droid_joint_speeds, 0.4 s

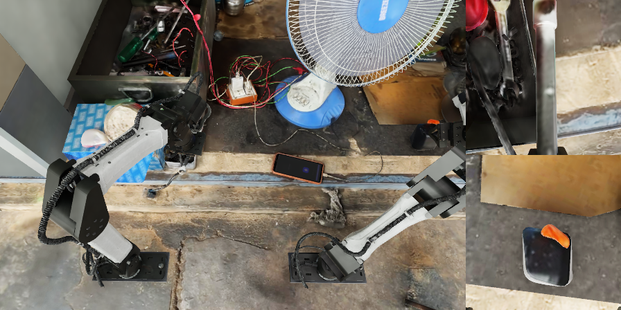R joints -55 129 121 -60 -30 -57, 367 -659 145, 61 1 -80, 12 -99 8, 93. L joints -30 95 77 -56 -7 -19, 322 112 125, 30 -4 -95, -19 -98 -2, 12. Camera -109 -33 855, 49 2 -87, 1 -100 -2

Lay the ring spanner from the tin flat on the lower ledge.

[0.00, 0.00, 0.00, 0.00, 0.00, 0.00, 0.00, -0.09, -0.24, -0.59, 0.55, 0.35, 0.90, 1.00]
